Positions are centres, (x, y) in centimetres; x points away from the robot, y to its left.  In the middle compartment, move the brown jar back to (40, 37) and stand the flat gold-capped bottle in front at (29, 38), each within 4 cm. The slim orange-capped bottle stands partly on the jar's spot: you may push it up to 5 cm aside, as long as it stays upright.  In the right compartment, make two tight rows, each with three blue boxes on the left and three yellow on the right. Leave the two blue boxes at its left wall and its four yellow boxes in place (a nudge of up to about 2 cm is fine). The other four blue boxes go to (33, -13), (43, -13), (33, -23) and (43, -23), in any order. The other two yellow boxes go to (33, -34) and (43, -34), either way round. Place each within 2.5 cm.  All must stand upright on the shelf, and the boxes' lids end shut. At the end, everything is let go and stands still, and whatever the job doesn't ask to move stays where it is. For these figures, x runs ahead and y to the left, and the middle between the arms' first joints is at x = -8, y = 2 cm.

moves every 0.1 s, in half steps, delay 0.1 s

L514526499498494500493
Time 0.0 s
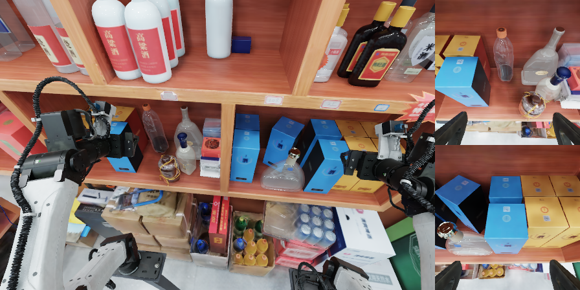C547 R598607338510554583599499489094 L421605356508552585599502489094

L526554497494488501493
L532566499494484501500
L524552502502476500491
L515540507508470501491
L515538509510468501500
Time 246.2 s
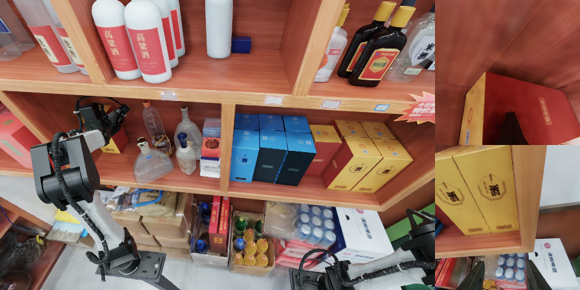C547 R653648315505533594598515489045 L376633416471538588555582482000

L453348491521486514500
L451356489524484516500
L456390486519484514500
L468440481511486509500
L488468483505488508500
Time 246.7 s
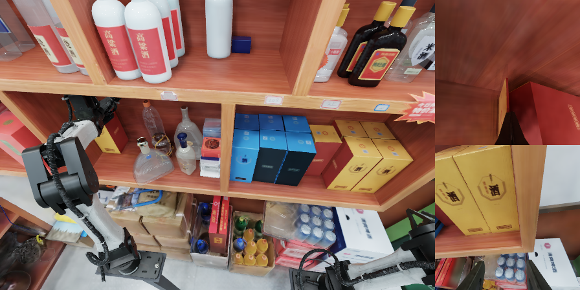C547 R653648315505533594598515489045 L373617417468531590552585489000

L502472482505490508500
L512472481505490506500
L522474480505492506500
L520476482505494506518
L512478483504496504518
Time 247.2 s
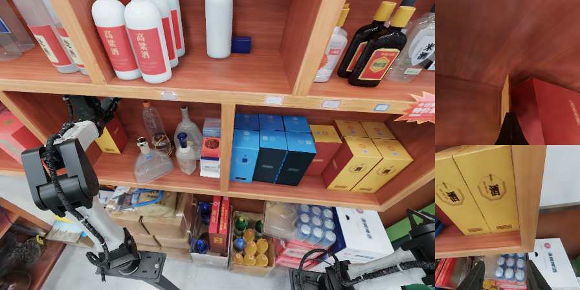C547 R653648315505533594598515489045 L374617415464531588551586491006

L500478482506496503532
L496478480506498503519
L494478478506498503528
L494474478508498503519
L492470479508498503528
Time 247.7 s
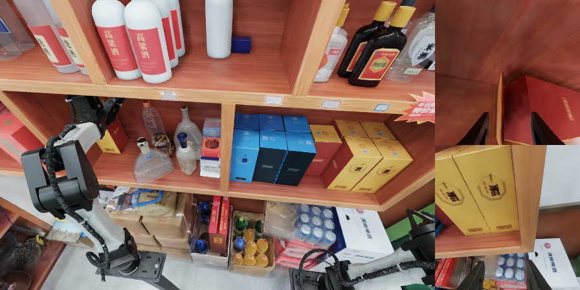C547 R653648315505533594598515489045 L375618413464532588551585490051

L488470477508498503519
L473472489508500503509
L461478496508500503500
L453482509508502503494
L448486523509504505494
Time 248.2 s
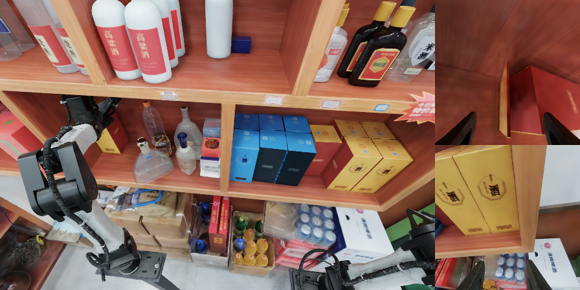C547 R653648315505533594598515489045 L370618410461532587552585492072

L449490533509506505491
L455494533507506505494
L463490528507506505500
L476480522509506505500
L480486520507506505487
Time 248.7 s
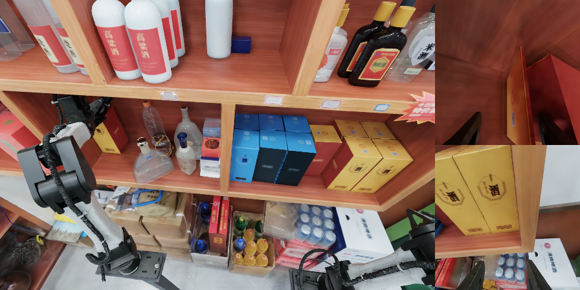C547 R653648315505533594598515489045 L362619414461531587552585492063

L482490520507506505487
L480490520507504505493
L486492517507504505481
L491490513509504505481
L495488513509504505472
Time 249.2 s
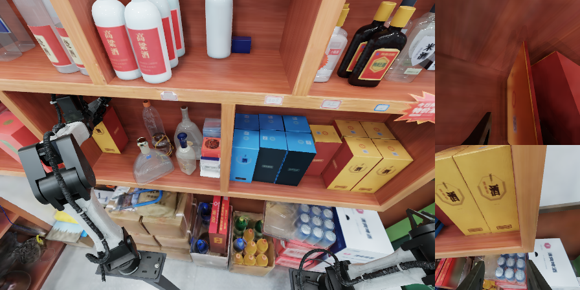C547 R653648315505533594598515489045 L360621415462532587552585492032

L497492512509504505481
L497494510507504505479
L497496510507504505487
L497496510507504505500
L495494509505504508500
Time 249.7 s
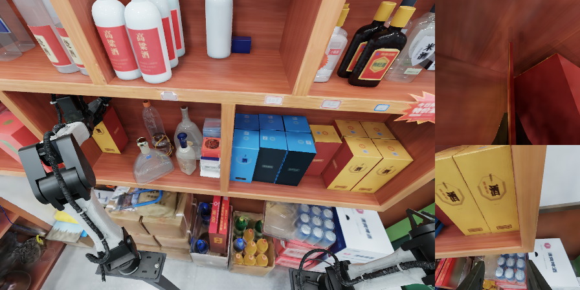C547 R653648315505533594598515489045 L360621416462531587553585493004

L495494509505504508500
L497494506505504508497
L500496504505504508497
L500496504505504508497
L498496504505504508497
L498496504505504508497
L498496504505504508497
L500496504505504508498
L498496504505504506498
L498496504505504506498
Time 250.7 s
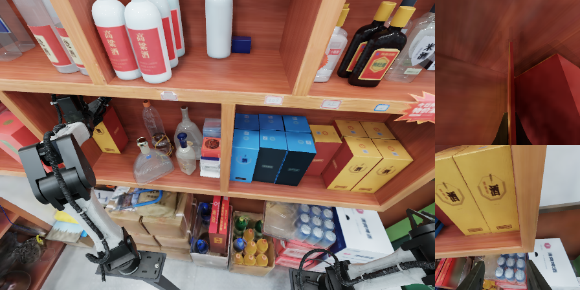C547 R653648315505533594598515489045 L360621416462531587552585493004

L498496504505504506498
L498464502511502509498
L496432502519500512498
L511406485526500518498
L527380465534500523498
L541368448537500525498
L550358435539500524498
L538364452535498525498
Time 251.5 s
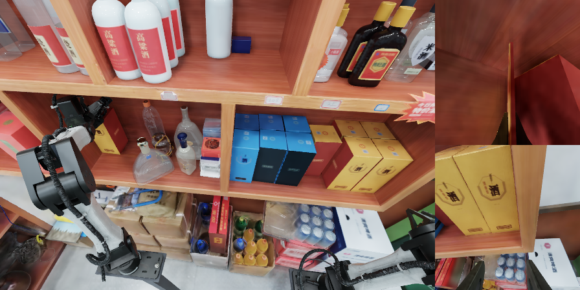C547 R653648315505533594598515489045 L364619410462527589552585496004

L535372450534498523498
L535378446534496523498
L542380432532496521498
L543384427530494521498
L539388428530492519498
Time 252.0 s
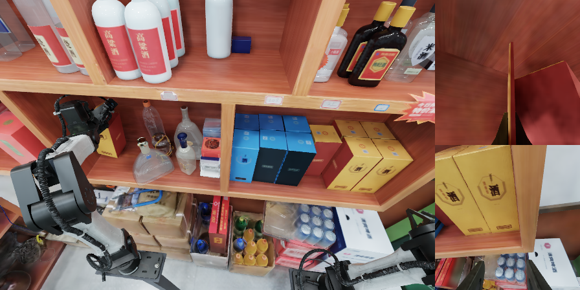C547 R653648315505533594598515489045 L373616402465525590551586496004

L533390430530490519498
L517392446530488519498
L511386451528488519498
L508382455528488519498
L509380453528488519498
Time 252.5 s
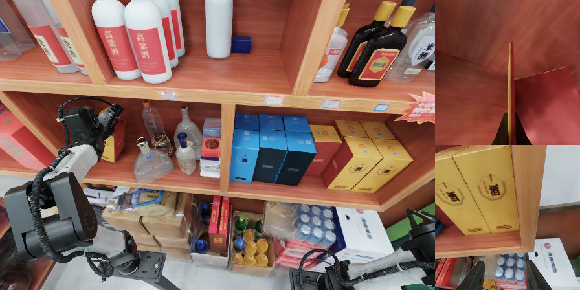C547 R653648315505533594598515489045 L382616393466527590552585494004

L502378458530488519498
L501374466532488519498
L501370470534488521498
L501368472536490521497
L501366472536490521497
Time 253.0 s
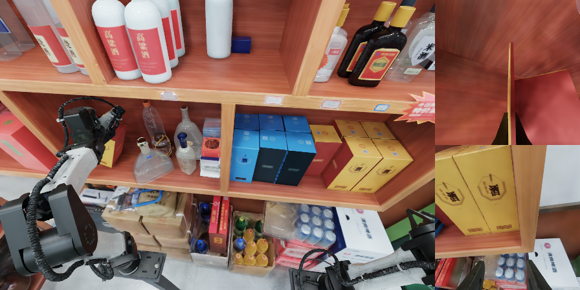C547 R653648315505533594598515489045 L385616389466531589553584491004

L499364470538490522498
L501362472538490522498
L499362474539492524498
L496362480539492524498
L492362483541492524498
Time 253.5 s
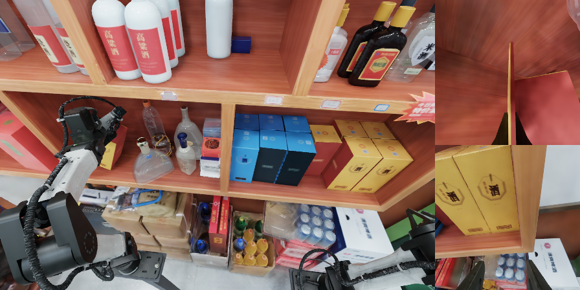C547 R653648315505533594598515489045 L387616387466533588555583490004

L493362487541492526498
L491362487541492526498
L491362487541492526498
L491362487541492526498
L491362487541492526498
L491362487541492526498
L491362487541492526498
L491362487541492526498
L491364489541494524498
L493368495542496522498
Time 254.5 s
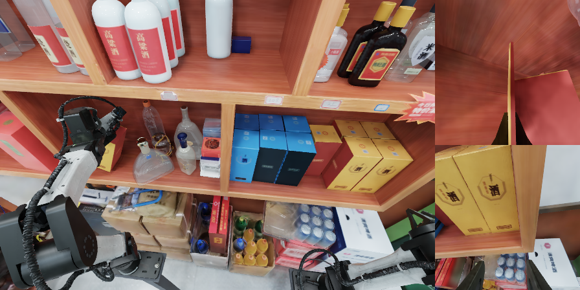C547 R653648315505533594598515489045 L386615384462534586553584490004

L499370506546500520498
L499370512548502517497
L501370514548504517498
L502370516548504517498
L502370516548504517498
L502370516548504517497
L502370516548504517497
L502370516548504517497
L502370516548504517497
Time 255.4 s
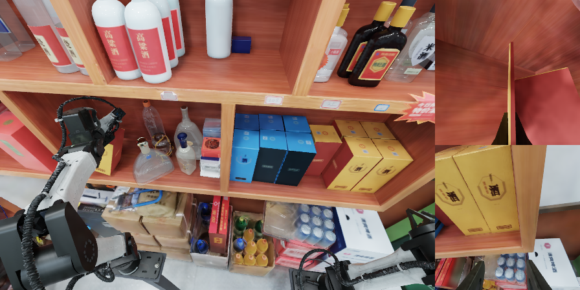C547 R653648315505533594598515489045 L386615383460535585552585489004

L502372516548504517497
L500376516548504515497
L500380518546504516497
L500384520546504514497
L500384520546504514497
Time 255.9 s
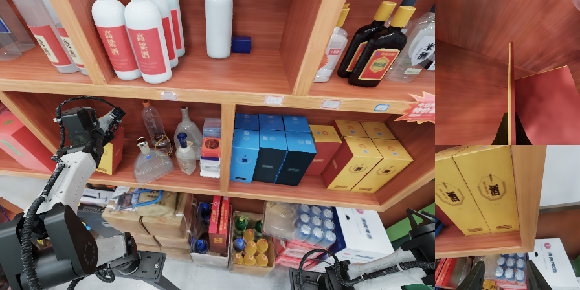C547 R653648315505533594598515489045 L386614382460534585551586490004

L500384520546502514498
L500384520546502514498
L500376498546504518498
L500370476544504522498
L502360441545504528498
L504362419541506530498
L502376399536506535498
L504394393526508536498
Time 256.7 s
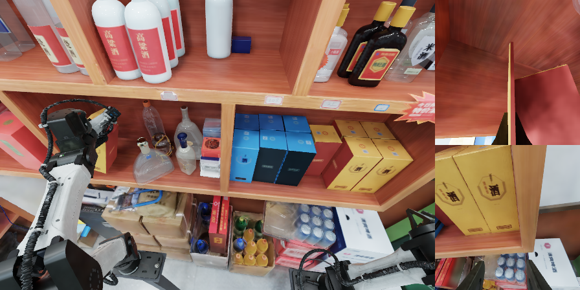C547 R653648315505533594598515489045 L387602371459524588544590496004

L530416399520512536498
L555430408516516537498
L584446438515520529498
L597456462514522521498
L593468489513520511498
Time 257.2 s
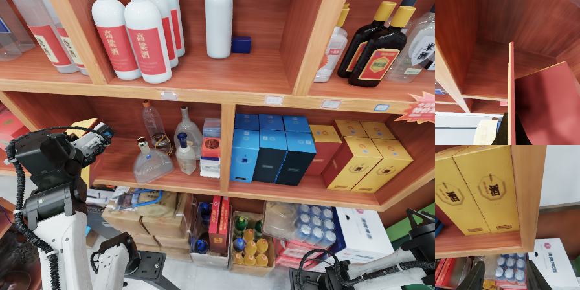C547 R653648315505533594598515489045 L398593345459517590527596494004

L576476501514514503498
L550480501512502497498
L534484497509490493498
L522486496507482493498
L514488495506478495498
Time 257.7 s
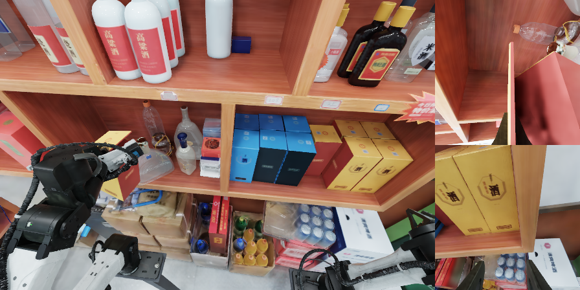C547 R653648315505533594598515489045 L419599341480524595521596481004

L505484491506472497498
L505484487506472499498
L509478489508474503498
L515484492507476507498
L528490497508480515498
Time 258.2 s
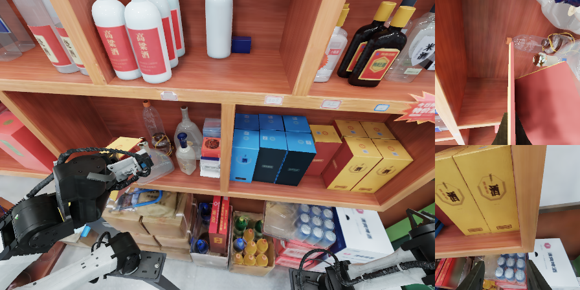C547 R653648315505533594598515489045 L426598335485523596522596481004

L536494497508484525498
L549490491515494531498
L557480484524502536498
L555476483530506535498
L549472485533506533498
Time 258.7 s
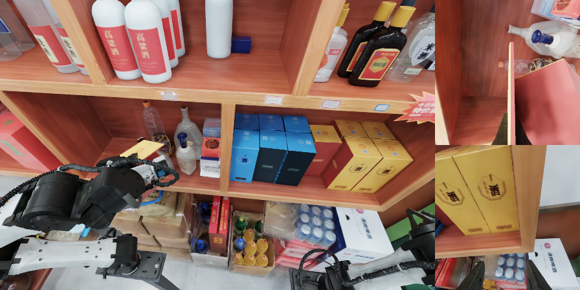C547 R653648315505533594598515489045 L442599332503527596520594473004

L537470488535504533498
L535468491539506532498
L551472487539510530498
L567476483537514529498
L600484470534522521498
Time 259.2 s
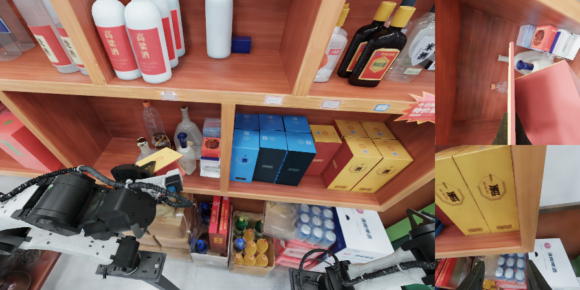C547 R653648315505533594598515489045 L457598325527528592519592466004

L624494458530526515498
L651506445521530510498
L671514437515530507498
L685516444510532501498
L690516451505534493498
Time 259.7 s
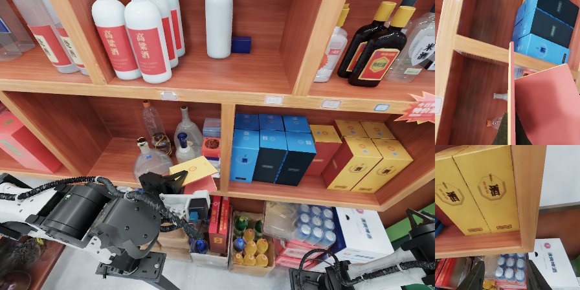C547 R653648315505533594598515489045 L480596315552525582513592464004

L696508475505534485498
L703492496504532478498
L707480516505530471498
L707470522505532467498
L701450523504532463498
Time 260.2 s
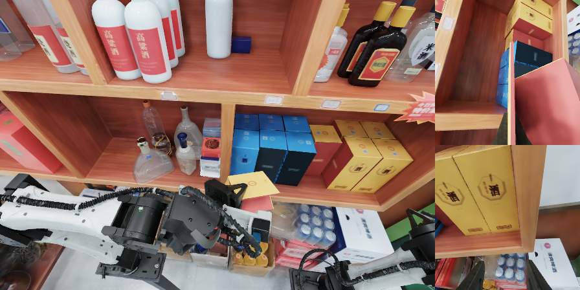C547 R653648315505533594598515489045 L519603310573527563501591460004

L695422523504532455498
L687402518503528449498
L680394513503526445498
L673398505503524447498
L667406506501520452498
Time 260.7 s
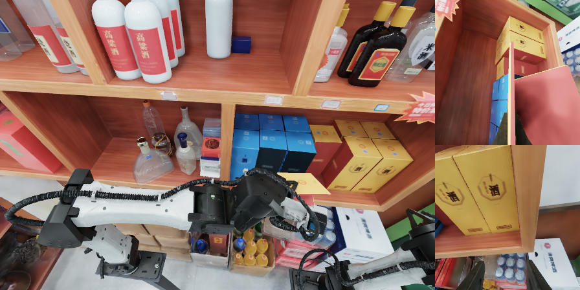C547 R653648315505533594598515489045 L551604314582527551496591458004

L662416510502516456498
L656420517502514458498
L647424522502512460498
L637428525502510464498
L615434527503506466498
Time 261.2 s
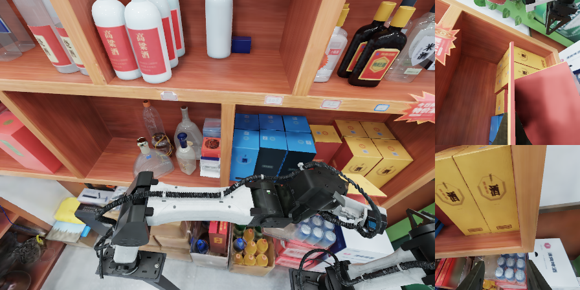C547 R653648315505533594598515489045 L578603313587523543497590458004

L599438525501506468498
L562440520501504470498
L536440517501504470498
L517436512501502470498
L515430513503502466498
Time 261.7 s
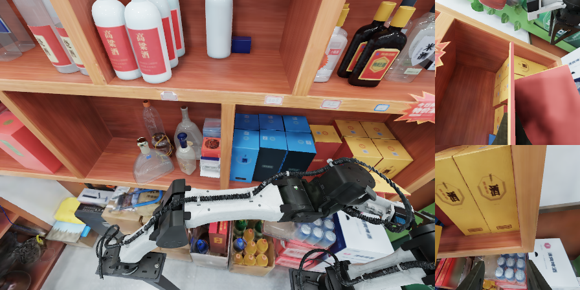C547 R653648315505533594598515489045 L591605315588525541494590457004

L517422514502502462498
L519416514502502460498
L519414514502502460498
L520414516502500460498
L518414516502500460498
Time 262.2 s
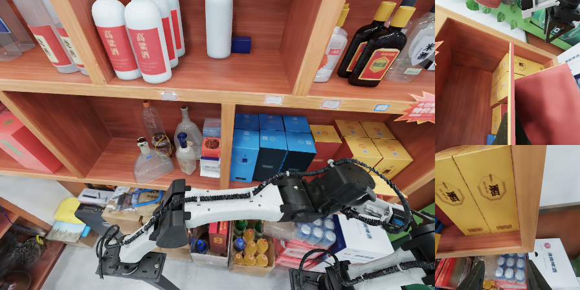C547 R653648315505533594598515489045 L591606315588527540492590457004

L518414516502500460498
L520414516502500460498
L520414516502500460498
L518414516502500460498
L520416516502500460498
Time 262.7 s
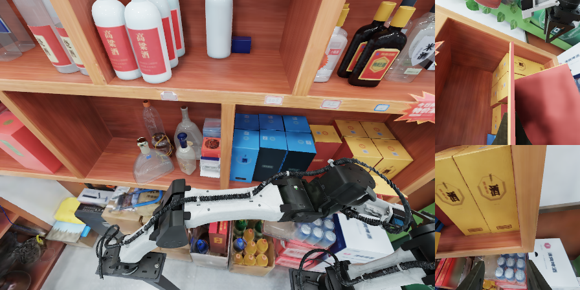C547 R653648315505533594598515489045 L591606315588527540492590457004

L520416516502500460498
L520416516502500460498
L519420530502500456498
L518422544502500454498
L518428561503500449498
L517434573503500445498
L519440569503500445498
